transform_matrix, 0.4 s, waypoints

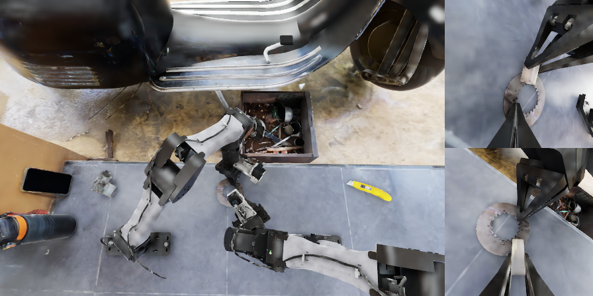R 130 -63 23, 65 22 -72, 54 -81 24, 18. L 201 -30 16, -67 -11 -74, -66 54 52, 0. Camera 87 1 775, 30 1 -95, 2 -100 -1
right matrix: 0.533 0.536 0.655 0.130 0.546 -0.809 0.217 -0.063 0.646 0.241 -0.724 0.023; gripper: 0.018
left matrix: -0.345 -0.662 -0.665 0.201 -0.832 0.544 -0.110 -0.030 0.435 0.515 -0.738 0.016; gripper: 0.000

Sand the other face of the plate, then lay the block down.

right matrix: 0.582 0.511 0.632 0.128 0.446 -0.851 0.278 -0.012 0.680 0.121 -0.723 0.033; gripper: 0.006
left matrix: -0.377 -0.673 -0.636 0.207 -0.829 0.552 -0.093 -0.027 0.413 0.492 -0.766 0.001
